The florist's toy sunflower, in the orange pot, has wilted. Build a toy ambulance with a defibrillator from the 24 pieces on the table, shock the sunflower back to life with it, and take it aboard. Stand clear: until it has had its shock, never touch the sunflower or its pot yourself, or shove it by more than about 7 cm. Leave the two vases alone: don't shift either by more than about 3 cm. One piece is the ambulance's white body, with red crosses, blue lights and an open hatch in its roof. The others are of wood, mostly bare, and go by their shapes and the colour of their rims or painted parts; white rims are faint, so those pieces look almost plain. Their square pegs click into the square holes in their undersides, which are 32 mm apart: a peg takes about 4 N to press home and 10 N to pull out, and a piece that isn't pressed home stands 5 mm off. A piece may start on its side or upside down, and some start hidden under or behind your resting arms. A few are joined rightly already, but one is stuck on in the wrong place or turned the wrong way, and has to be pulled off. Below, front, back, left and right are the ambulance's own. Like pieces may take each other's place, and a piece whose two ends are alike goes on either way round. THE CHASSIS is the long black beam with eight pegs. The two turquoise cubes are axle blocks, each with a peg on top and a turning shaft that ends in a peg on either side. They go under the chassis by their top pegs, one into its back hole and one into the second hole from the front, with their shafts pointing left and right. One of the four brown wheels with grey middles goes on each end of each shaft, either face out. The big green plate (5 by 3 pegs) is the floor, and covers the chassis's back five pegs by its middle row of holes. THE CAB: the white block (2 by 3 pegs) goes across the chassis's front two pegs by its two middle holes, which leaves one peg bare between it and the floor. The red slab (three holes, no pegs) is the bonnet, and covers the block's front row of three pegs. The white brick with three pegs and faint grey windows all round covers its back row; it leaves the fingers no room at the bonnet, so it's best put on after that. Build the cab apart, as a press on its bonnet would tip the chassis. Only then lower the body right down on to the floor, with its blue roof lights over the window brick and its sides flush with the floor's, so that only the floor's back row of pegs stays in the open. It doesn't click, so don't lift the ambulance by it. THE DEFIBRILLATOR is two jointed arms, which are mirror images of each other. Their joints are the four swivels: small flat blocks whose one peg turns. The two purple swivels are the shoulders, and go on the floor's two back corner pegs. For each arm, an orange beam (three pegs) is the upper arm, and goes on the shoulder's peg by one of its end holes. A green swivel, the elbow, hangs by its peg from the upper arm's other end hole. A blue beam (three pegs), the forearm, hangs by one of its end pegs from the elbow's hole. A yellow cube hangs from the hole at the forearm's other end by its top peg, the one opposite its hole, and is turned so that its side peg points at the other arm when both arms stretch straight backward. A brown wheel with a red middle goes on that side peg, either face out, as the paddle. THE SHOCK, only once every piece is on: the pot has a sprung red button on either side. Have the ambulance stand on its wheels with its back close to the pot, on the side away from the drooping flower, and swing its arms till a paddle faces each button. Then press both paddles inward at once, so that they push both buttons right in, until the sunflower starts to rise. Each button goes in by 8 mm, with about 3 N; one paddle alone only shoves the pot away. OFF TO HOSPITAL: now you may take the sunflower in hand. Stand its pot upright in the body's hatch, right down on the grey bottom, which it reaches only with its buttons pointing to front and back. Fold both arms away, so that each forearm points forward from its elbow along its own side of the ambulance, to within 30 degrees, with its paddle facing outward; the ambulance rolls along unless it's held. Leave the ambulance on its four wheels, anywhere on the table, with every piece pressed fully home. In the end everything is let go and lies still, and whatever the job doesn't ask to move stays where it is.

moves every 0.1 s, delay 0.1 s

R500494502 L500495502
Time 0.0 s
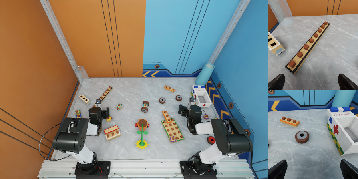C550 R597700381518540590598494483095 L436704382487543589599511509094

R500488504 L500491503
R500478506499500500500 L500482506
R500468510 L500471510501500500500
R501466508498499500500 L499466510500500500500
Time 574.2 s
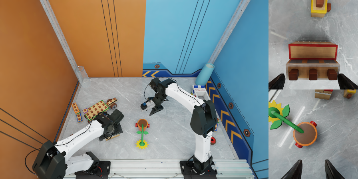C550 R521686358457588478449496586041 L461702331491597523593500537094

L501501503
L501501503
L501501502
L501501502
L501501502
L501501502
L501501502
L501501502
L501501502
L501501502
L501501502500500500460
L501501502500500500460
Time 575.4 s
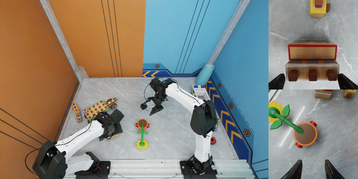C550 R521686358457588478449496586041 L461702331491597523593500536085

L500501500500500500460
L500501500500500500460
L500501500500500500460
hold
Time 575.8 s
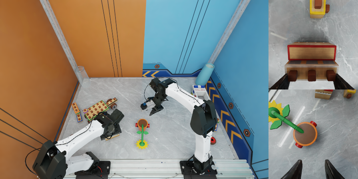C550 R521686358457588478449496586041 L462702331491597524593500536077

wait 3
L500492501
L501482501501499500490
L501464502
L502446503
L502434505503500498490
L498432502
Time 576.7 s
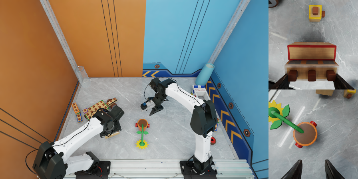C550 R521686358457588478449496586041 L463692333491597524593499536077

L493440509498508501490
L490448518494516503490
L490467533491526504490
L494480541490535503490
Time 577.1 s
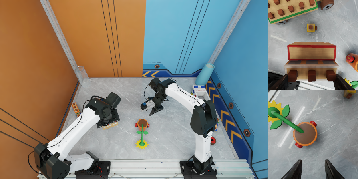C550 R521686358457588478449496586041 L460673342492597524595501530077

L497490547492542500490
L500491551494546498490
L502490554498548495490
L504488557501548494490
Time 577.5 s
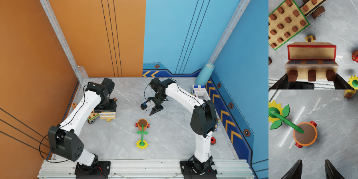C550 R521686358457588478449496586041 L456673359497599514600504495077

L504488557503548493490
L505487557504548493490
L505487556506547493490
L505487555508547493490
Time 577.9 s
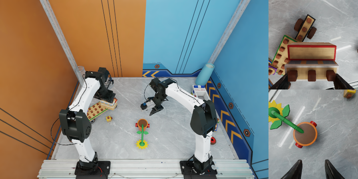C550 R521686358457588478449496586041 L454674379506599513589500455077

L505494546508542493490
L506502538508537493490
L509508520506526494490
L511510509505517494490
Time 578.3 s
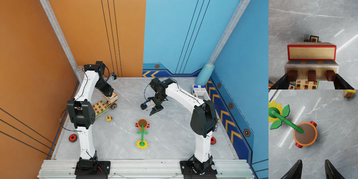C550 R521686358457588478449496586041 L452677392513598514571500430077

L512501504505510494490
L512494503505506494490
L511484505507503494490
L510484505507502494490
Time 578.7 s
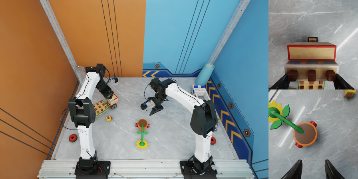C550 R521686358457588478449496586041 L453682393515598511564499423077

L510484503506502494490
L510484502505502494490
L510483501505501494490
L510483501505501494490
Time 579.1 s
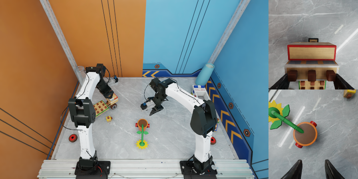C550 R521686358457588478449496586041 L453682393515598512563500422077

L510483501505501495490
L510483501505501495490
L510483501505501494490
L509483501505501494490
L510483501505501495490
L510483501505501495490
L509483501505501495490
L509484501505501495490
L509483501505501495490
L509483501505501495490
L509483501505501495490
L509483501505501495490
L510483501505501495490
L509484501505501495490
L507484501505501496490
L506486501504501497490
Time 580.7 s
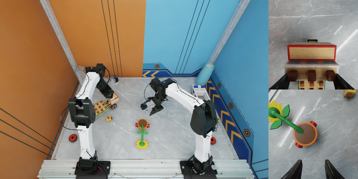C550 R521686358457588478449496586041 L454682393517598512563499422077

L505487501504500497490
L505487501504500497490
L505487501504500497490
L505487501504500498490
L505487500504500498490
L505487500503500498490
L504491500504501498490
L503495500504501498490
L503497499504501498490
L503496500504501498490
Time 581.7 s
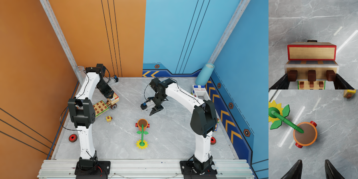C550 R521686358457588478449496586041 L454682393518598513563499422077

L502495502505501498490
L502495502505500498490
L502496502505500498490
L502495502504500498490
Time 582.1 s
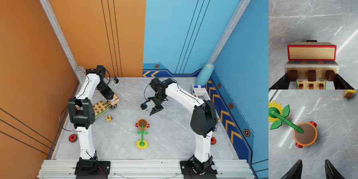C550 R521686358457588478449496586041 L454684393518597513562499422077

L502495502503500498490
L501495501503500498490
L501495501
L501494500
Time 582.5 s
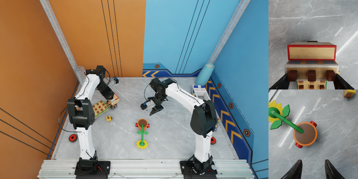C550 R521686358457588478449496586041 L454685393519597515562500422077

L501492500
L501492500
L501492500
L501492500
L501492500
L501492500
L501492500
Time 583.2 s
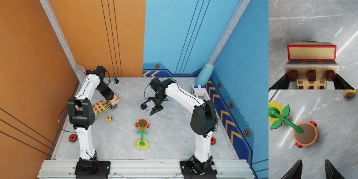C550 R521686358457588478449496586041 L454685393519597516563500422077

L501495501
L501498501
hold
hold
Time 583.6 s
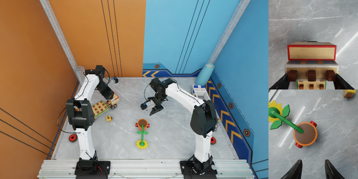C550 R521686358457588478449496586041 L454683393520597517563501422077

L500501502
L499501502
L500501502
hold
L501501502
hold
L501501502
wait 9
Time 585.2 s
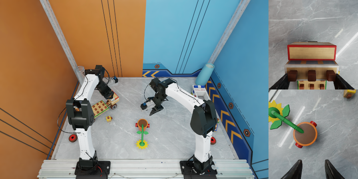C550 R521686358457588478449496586041 L454683393520596517563501422077

L500502500
L500502500
L500502500
L500503500
L500503500
L500503500
L500503500
L500503500
L500503500
L500502500
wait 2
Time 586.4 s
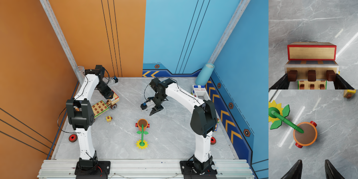C550 R521686358457588478449496586041 L454683394520596517563501422077

hold
hold
L500501499
L500501498
L500501498
L500501498
L500501498
L500501498
L500501498
L500501498
L500501498
L500501498
L500501498
L500501498
L500501498
L500501498
L500501498
L500501498
hold
hold
hold
hold
L499499500500499501490
hold
hold
L498499500
L498499500
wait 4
L498499500
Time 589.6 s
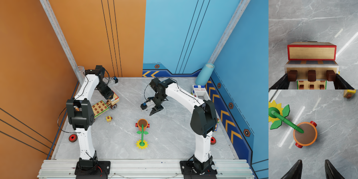C550 R521686358457588478449496586041 L454683393520597517563501422077

hold
hold
hold
hold
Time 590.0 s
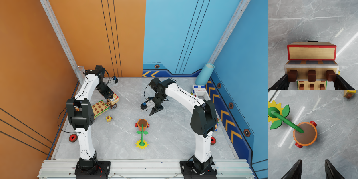C550 R521686358457588478449496586041 L454684393519597517563501422077

hold
L501499499
L502499499
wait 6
L501499500500501500490
L502499500
hold
hold
hold
hold
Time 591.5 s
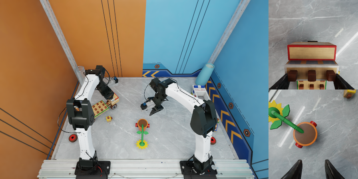C550 R521686358457588478449496586041 L454684393519597516563501422077

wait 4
L500501501500501500490
L500504502
L500506502499501500490
L500508502498501500490
L500511501
L500513500497501500490
L499515499496501500490
L499517498495501501490
L499517498495501501490
L499517498495500501490
L500512500497500500490
L500508503498501499490
L500508503
L501508502
L501509502
